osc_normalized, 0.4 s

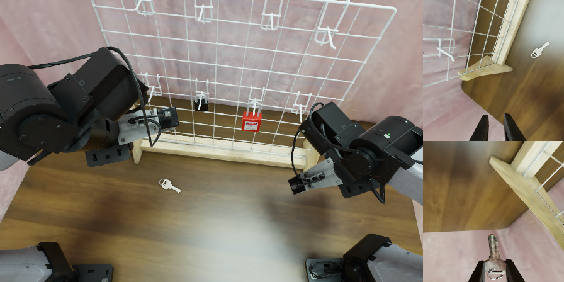R 190 -291 165, 40 -38 -83, 90 32 29, 24. L 215 154 273, 53 -4 -85, -84 -18 -52, 18. Camera -83 -1 720, 52 -1 -85, -2 -100 0

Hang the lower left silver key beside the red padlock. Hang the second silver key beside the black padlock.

[0.015, 0.243, 0.061, -0.136, -0.062, 0.241, 0.62, 0.007, 0.081, 0.003, -0.099, -0.023, 0.250, 0.62]
